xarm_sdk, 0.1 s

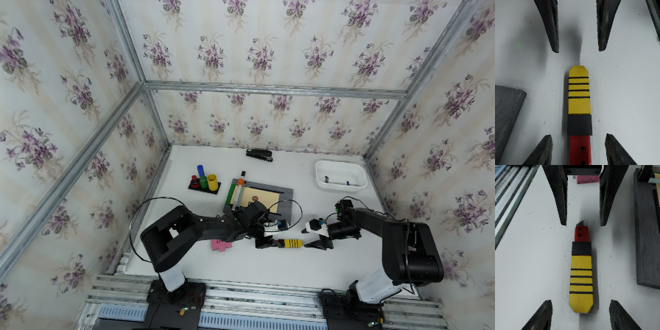R 214 -160 66, -8 82 -56, 100 9 0, 50. L 206 -45 64, 4 -76 -64, -100 -6 1, 48. Camera -127 58 889, 65 4 -76, 7 -100 1
right.set_servo_cartesian([214.3, -160.1, 66.2, -179.8, -55.9, 95.1])
right.set_gripper_position(448)
left.set_servo_cartesian([206.2, -45.4, 64.2, 179.4, -49.9, -86.0])
left.set_gripper_position(436)

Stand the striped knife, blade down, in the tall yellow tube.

right.set_servo_cartesian([214.4, -160.8, 64.7, -179.4, -55.7, 94.7])
right.set_gripper_position(456)
left.set_servo_cartesian([205.2, -45.3, 65.9, 179.5, -50.2, -86.4])
left.set_gripper_position(438)
